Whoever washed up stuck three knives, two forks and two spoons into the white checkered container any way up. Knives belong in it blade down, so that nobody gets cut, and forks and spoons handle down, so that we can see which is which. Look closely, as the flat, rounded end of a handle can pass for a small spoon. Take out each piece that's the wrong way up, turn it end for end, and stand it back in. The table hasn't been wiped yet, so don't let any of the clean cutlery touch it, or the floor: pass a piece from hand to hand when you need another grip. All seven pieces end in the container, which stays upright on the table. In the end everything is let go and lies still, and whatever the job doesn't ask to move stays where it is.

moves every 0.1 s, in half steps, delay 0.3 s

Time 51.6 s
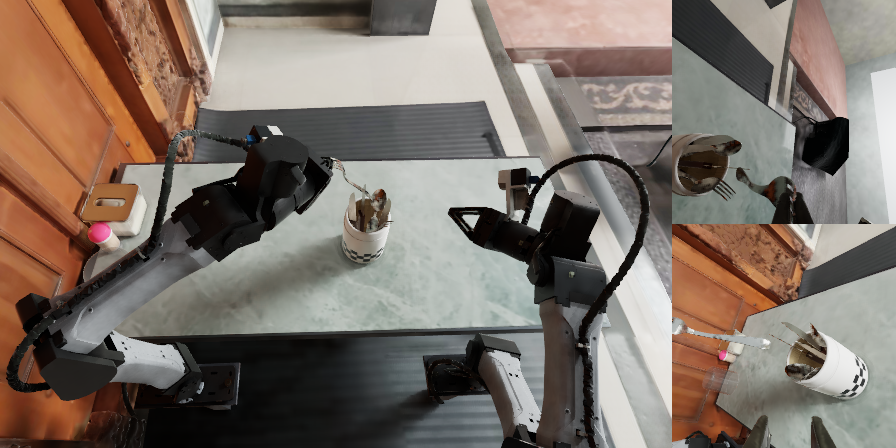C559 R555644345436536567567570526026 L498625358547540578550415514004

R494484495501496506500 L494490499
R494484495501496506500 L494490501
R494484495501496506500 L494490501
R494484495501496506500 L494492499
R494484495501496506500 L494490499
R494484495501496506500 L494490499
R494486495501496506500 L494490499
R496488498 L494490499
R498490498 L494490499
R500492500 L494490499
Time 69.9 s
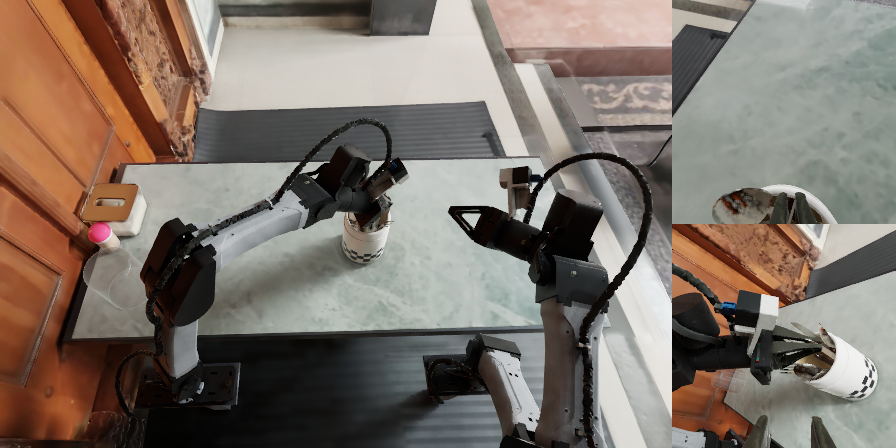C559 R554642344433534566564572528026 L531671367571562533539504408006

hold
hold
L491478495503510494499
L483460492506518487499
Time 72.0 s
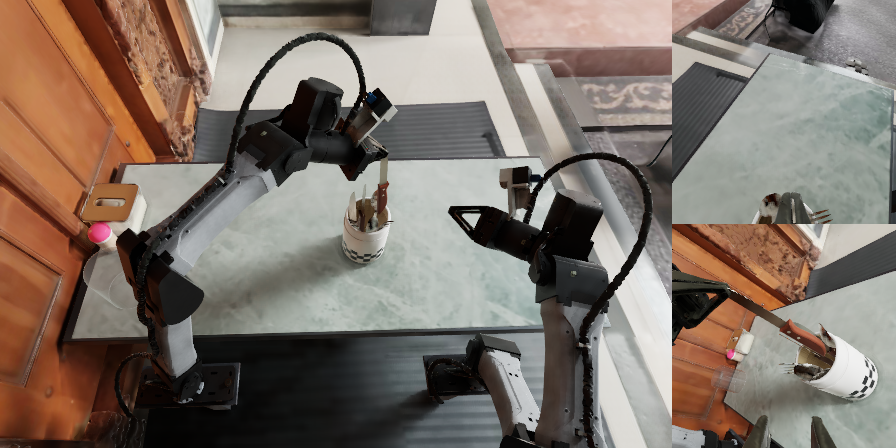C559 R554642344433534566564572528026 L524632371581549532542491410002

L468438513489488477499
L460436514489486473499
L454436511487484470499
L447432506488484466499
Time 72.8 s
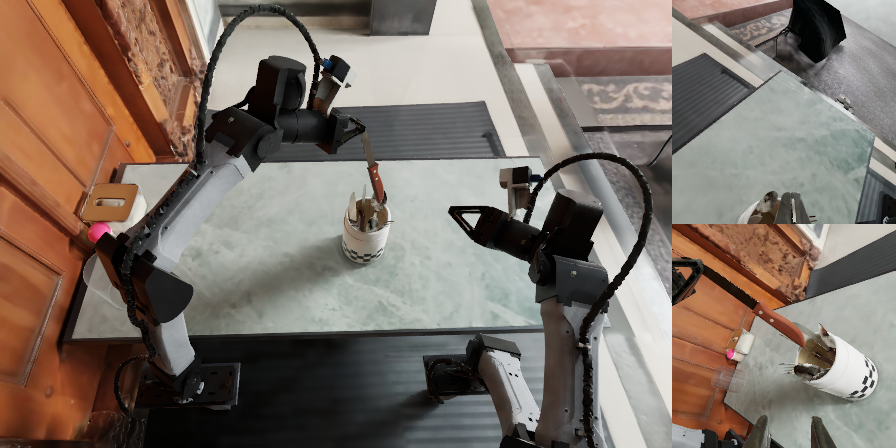C559 R554642344433534566564572528026 L512624378583540539553464423002

L443446504483478452499
L443446508486474450499
L440448511488470450499
L445450506488468450499
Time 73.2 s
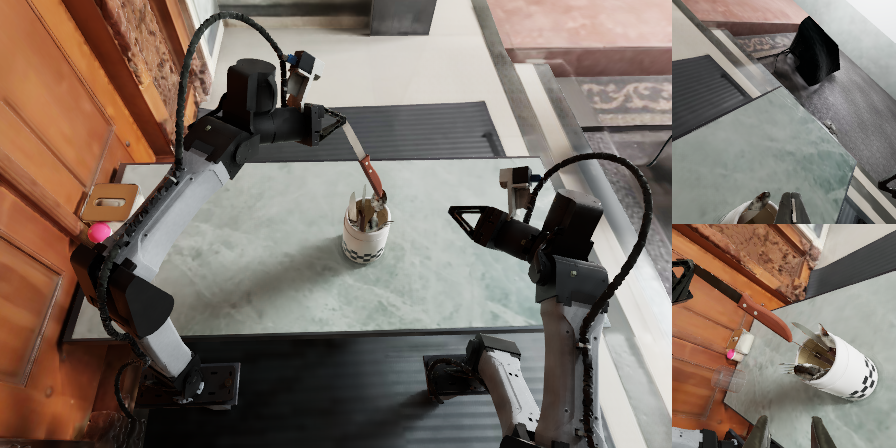C559 R554642344433534566564572528026 L504622380584532545554447435002

L449454502488468448499
L460460494486470448499
L467464488486470446499
L471468487486470446499
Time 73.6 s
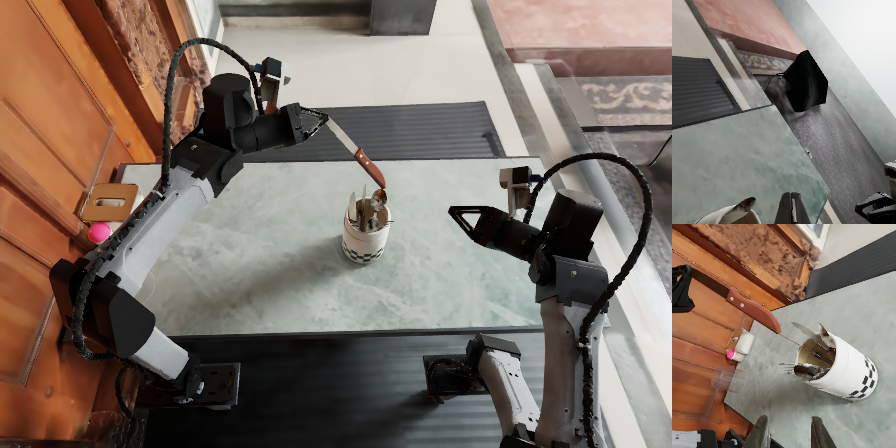C559 R554642344433534566564572528026 L496621381582521553550429451002

L472474485486468446499
R498474516499500506530 L476474483490470449499
R496450532497498512530 L478474485491470453499
R497434544496496516517 L477472487493472457499
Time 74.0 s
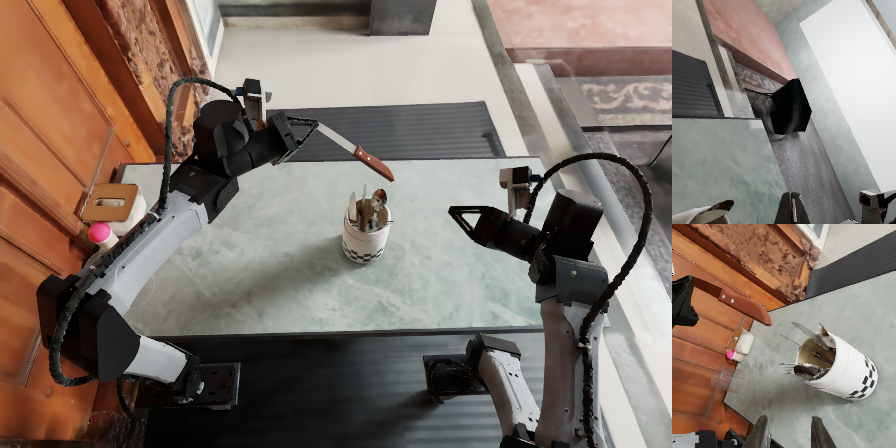C559 R554642344433534566564572528026 L492624380578511562539414467002

R490426549491494527500 L479478486491472455499
R484424549486494537500 L480488480489470452499
R484442532488496531500 L482484484494474463499
R481460524484496534500 L484488482492472461499
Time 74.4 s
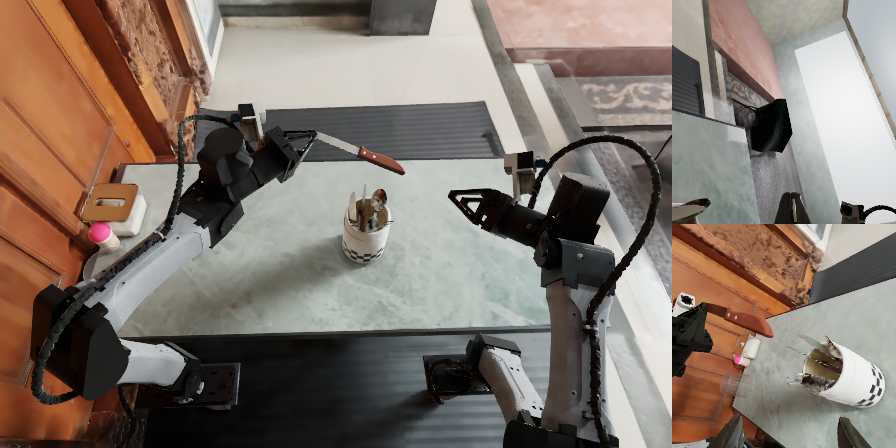C559 R555636349432533565560575526056 L491627377571504570525405480002

R478478516479496540500 L484488480491470457499
R471476509477496546500 L489502473487468454499
R467480506474496551500 L495508473485468454499
R468488513474502549500 L492504481488468460499
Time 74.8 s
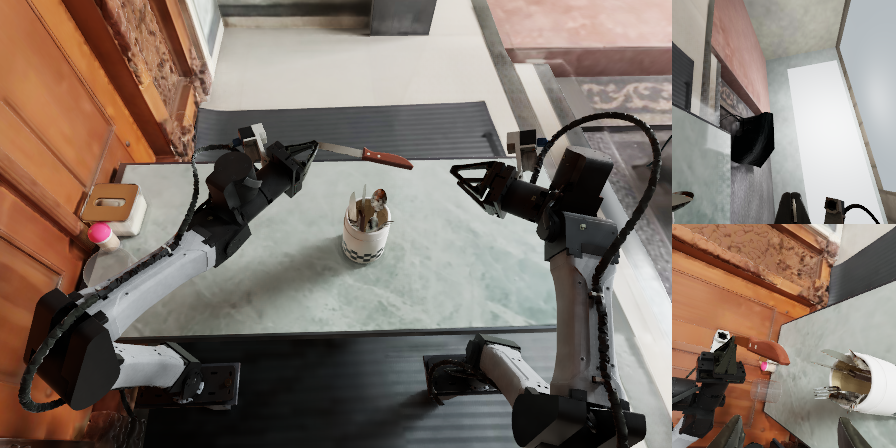C559 R553630356426527562547586518056 L492631373564500577511401490002

R474486517478506548500 L489500487490470465499
R466488530484508538500 L484488496497478477499
R463490540489508529500 L481482504502486486499
R472490537496508520500 L481484506503490494499
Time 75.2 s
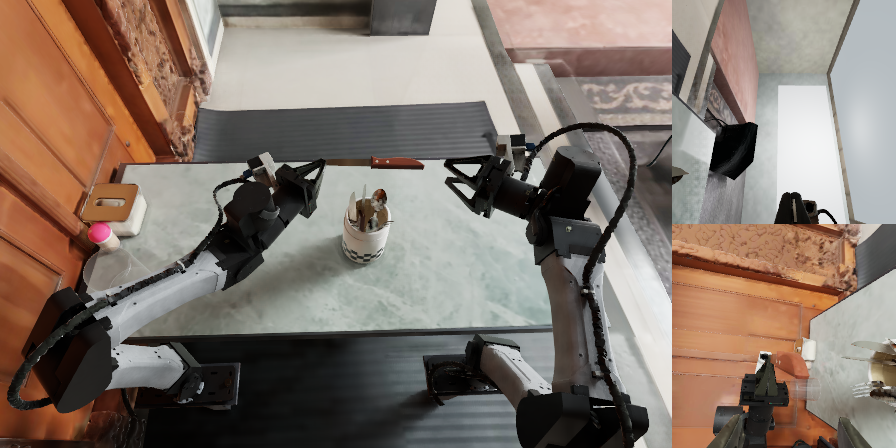C559 R549630357421518558526596505056 L495636368556498583495400500002

R477490540501510510500 L485486504502494496499
R482488536503510506500 L485488504502494496499
R478486532506508503500 L488488503502494496499
R485486528506508501500 L488488503502494496499
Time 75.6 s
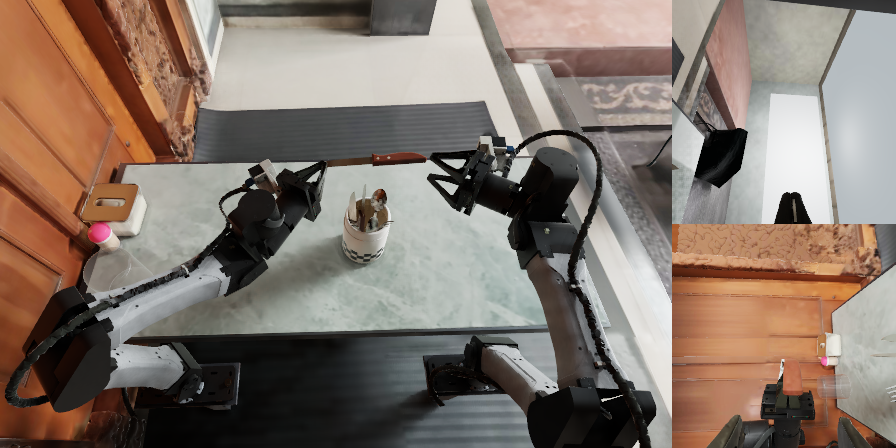C559 R542630360418512557513599498056 L496636367553496585489401502002

R487480525508508501500 L488488503502494496499
R489476523510508501500 L488488503502494498499
R492476519510506501500 L488488503504494498499
R497482512508506501500 L488488503504494498499
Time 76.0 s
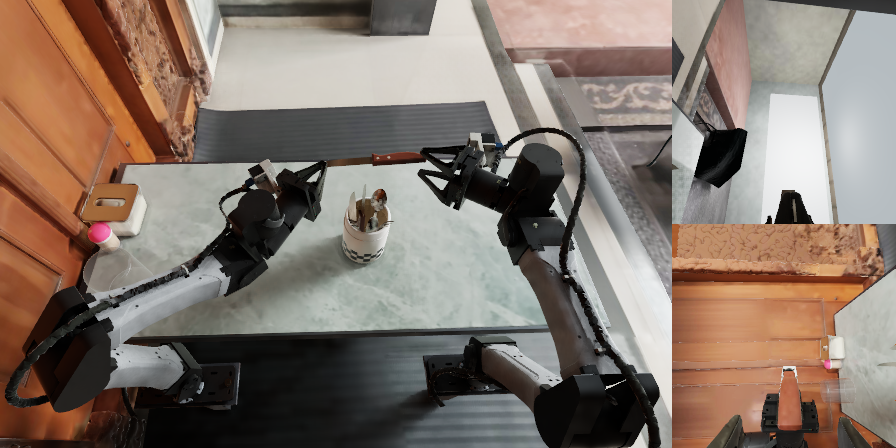C559 R539631364419512557512599496056 L496636367553496585489401502002

R499488506506504499500 L488488503504494498499
R500490502 L490488503504496498499
R500490502 L490488501
R500490502 L490490501
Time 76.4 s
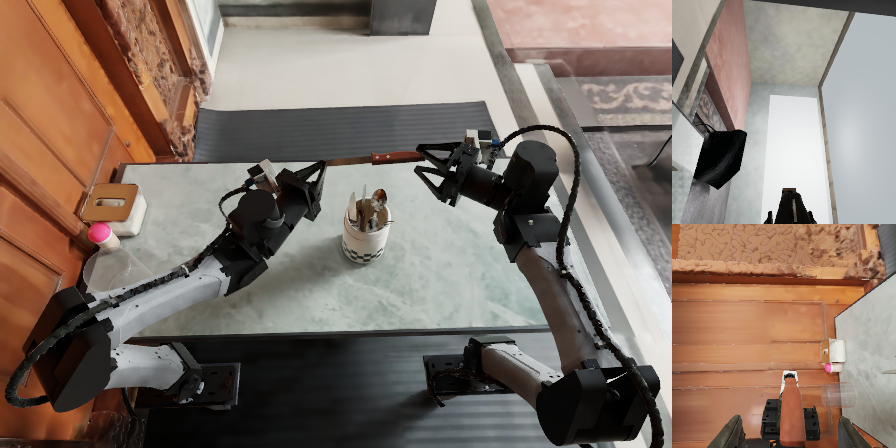C559 R537630365419511558512599497056 L495636367552496585489401502002

R500490502 L490490501
R500490502 L490490501
R500490502 L490490501
R502490500 L490490501
R502490500 L492492501
R502490500 L492492501
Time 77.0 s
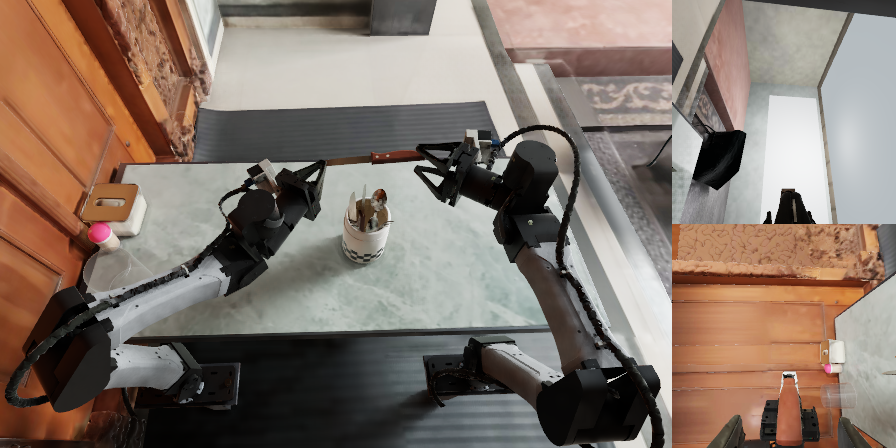C559 R537630365419511558512599497056 L495635367552495585489401501002

R502490500 L492492501
R502490500 L492492501
R500490500 L492492501
R500490500 L492492501
R500492498 L494492499
R500492498 L494494499
R500492498 L496494498
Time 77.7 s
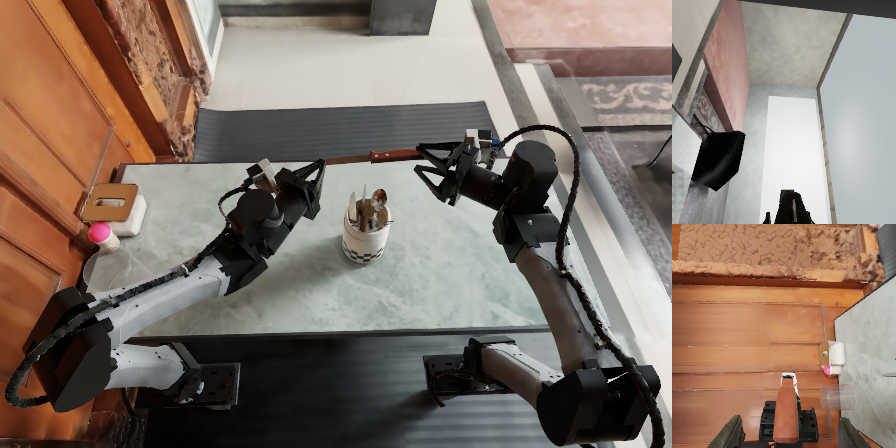C559 R537630366420511559512599498056 L495635367551495586488401501002

R500494498 L496496498
R500494500
R500494500
R500494500
